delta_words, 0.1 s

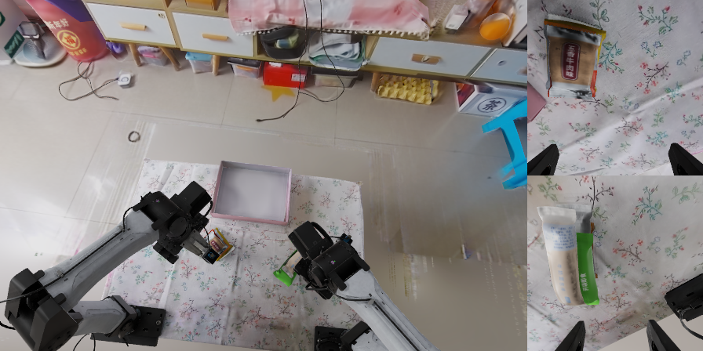R 141 782 69, 0 100 0, 73 0 -69, 54. L -199 804 167, -2 100 -2, -59 -3 -81, 93. Camera 920, 1 91 41, 100 -2 0

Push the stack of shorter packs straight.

R right 0 tipaway 0 close 1 L right 30 down 2 away 5 tipaway 1 cw 4 tipright 1 open 1
